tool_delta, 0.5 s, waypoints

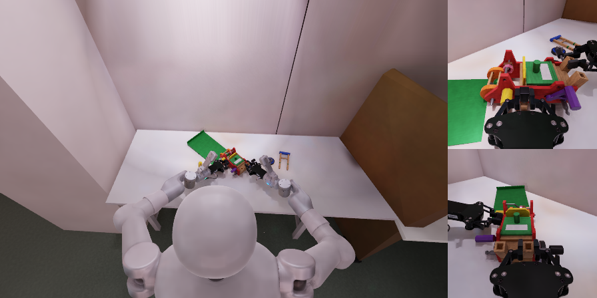R 128 1030 721, -64 22 74, 76 0 65, 18. L -1 1048 750, 74 25 63, 65 1 -76, 16. Camera 1109, -1 78 63, 100 1 0

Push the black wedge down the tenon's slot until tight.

R500498500500500500485 L495500500500499500515
